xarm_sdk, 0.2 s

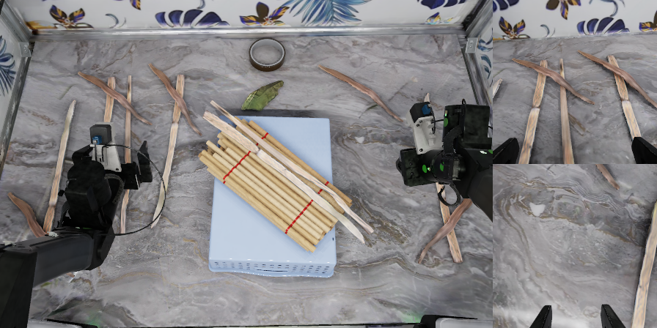R 345 -320 84, 44 6 -90, 15 -99 1, 40. L 389 269 92, 93 -2 -36, -3 -100 -4, 94. Camera 11 12 838, 41 0 -91, -1 -100 -1
right.set_servo_cartesian([344.9, -320.5, 84.4, 179.7, -26.5, 8.9])
right.set_gripper_position(360)
left.set_servo_cartesian([388.9, 269.4, 91.9, -174.5, -68.5, -6.9])
left.set_gripper_position(843)

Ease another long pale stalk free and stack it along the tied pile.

right.set_servo_cartesian([352.8, -351.3, 74.9, 180.0, -28.0, 4.5])
right.set_gripper_position(362)
left.set_servo_cartesian([389.0, 269.4, 92.1, -174.5, -68.5, -6.9])
